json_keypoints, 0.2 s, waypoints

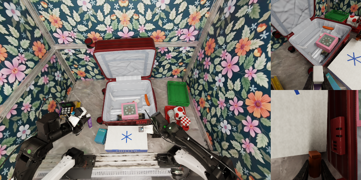R 171 -161 99, 34 38 -86, 93 -1 36, 21. L 164 197 310, 70 -54 -46, -68 -70 -22, 14. Camera -135 -72 897, 64 0 -77, -2 -100 -2
{"right": {"points": [130.0, -207.3, 202.2, 151.5, -160.8, 91.7, 190.1, -161.3, 106.8]}, "left": {"points": [79.3, 261.7, 364.7, 152.4, 184.8, 306.1, 175.3, 208.4, 313.4]}}

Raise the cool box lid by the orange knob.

{"right": {"points": [126.3, -208.6, 240.5, 141.3, -163.4, 129.3, 171.0, -163.9, 137.4]}, "left": {"points": [79.2, 261.7, 364.5, 157.1, 189.7, 307.5, 170.7, 203.7, 311.9]}}
